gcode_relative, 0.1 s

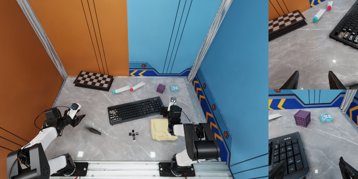R 380 -314 80, 89 -12 -44, -13 -99 1, 96. L 309 293 109, 73 -46 -51, -61 -78 -16, 54. Camera -124 -59 885, 64 0 -77, 0 -100 0

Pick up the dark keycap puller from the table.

T2 G91 G1 X-4.2 Y-4.9 Z-1.5 A0.6 B0.9 C-4.0 S52.9
